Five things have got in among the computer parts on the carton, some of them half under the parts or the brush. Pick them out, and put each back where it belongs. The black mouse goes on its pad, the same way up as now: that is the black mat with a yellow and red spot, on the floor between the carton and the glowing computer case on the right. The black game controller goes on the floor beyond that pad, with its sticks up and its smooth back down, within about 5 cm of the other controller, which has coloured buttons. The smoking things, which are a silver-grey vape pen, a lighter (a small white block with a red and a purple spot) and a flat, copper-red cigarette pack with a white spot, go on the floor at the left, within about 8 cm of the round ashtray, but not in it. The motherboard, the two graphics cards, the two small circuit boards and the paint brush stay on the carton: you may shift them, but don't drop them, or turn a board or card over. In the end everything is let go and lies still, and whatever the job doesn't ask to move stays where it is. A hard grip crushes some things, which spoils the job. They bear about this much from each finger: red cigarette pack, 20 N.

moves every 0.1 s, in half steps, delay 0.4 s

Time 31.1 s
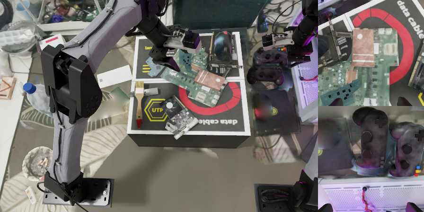C568 R598683367501600499509501600084 L505648344554581478455506411064

L527548516495494497500
L528548514495494497500
L526546514497494497500
L521542515497496497500
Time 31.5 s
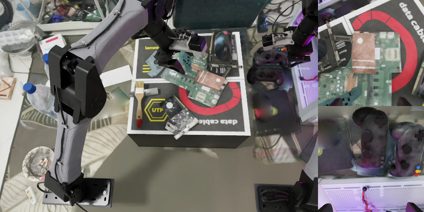C568 R598683367501600499509501600084 L508650343554581477455505411064

L515542514494496499500
L512542513494496499500
L512538513494494499500
L512534513496494499500
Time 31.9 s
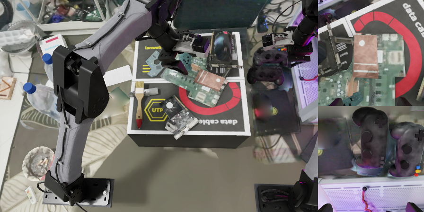C568 R598683367501600499509501600084 L510652343555581478455506411064

L510532512497494497500
L508530510496496499500
L505524505
L502516500
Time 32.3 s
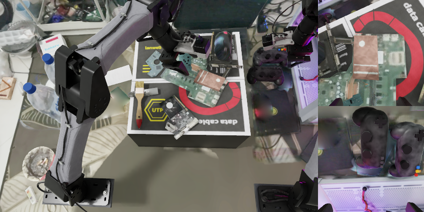C568 R598683367501600499509501600084 L511653343555581477455505411064

L502504498
L500496498
L500496498
L501496496
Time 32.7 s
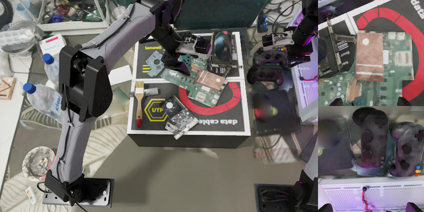C568 R598683367501600499509501600084 L512657345555581478457504410064

L501496496
L499496496
L498496498
L498496498
L500496498
L500496500
